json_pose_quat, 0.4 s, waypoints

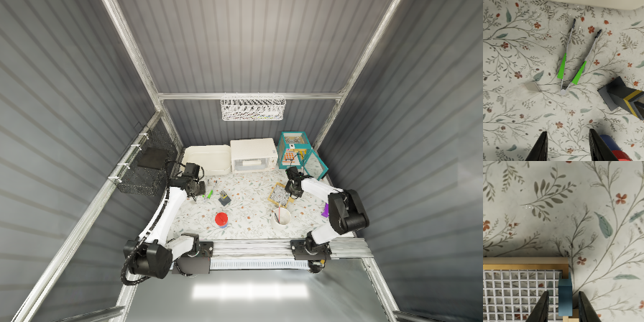R 307 -279 49, 28 -19 -94, -54 -84 1, 29. L 253 288 178, 36 5 -93, 18 -98 2, 36. Camera -115 49 882, 63 0 -77, -1 -100 -1
{"right": {"position": [0.307, -0.279, 0.049], "rotation": [0.053, 0.945, -0.278, 0.164], "gripper": 0.029}, "left": {"position": [0.253, 0.288, 0.178], "rotation": [0.008, -0.979, -0.091, -0.182], "gripper": 0.036}}

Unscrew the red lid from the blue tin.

{"right": {"position": [0.306, -0.278, 0.085], "rotation": [0.052, 0.944, -0.279, 0.167], "gripper": 0.030}, "left": {"position": [0.202, 0.250, 0.166], "rotation": [0.034, -0.965, -0.204, -0.164], "gripper": 0.035}}
